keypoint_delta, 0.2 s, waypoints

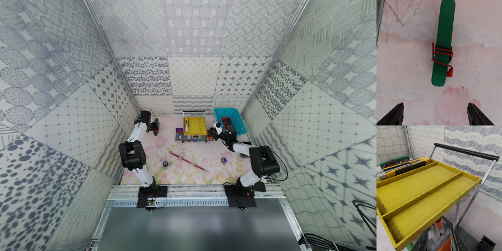R 190 719 535, -71 23 67, 68 0 73, 25. L -322 733 570, -10 86 50, 99 3 14, 74. Camera 887, 0 77 63, 100 0 0

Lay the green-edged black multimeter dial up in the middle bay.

R500500500496500496503500503 L499512508516499495506503503
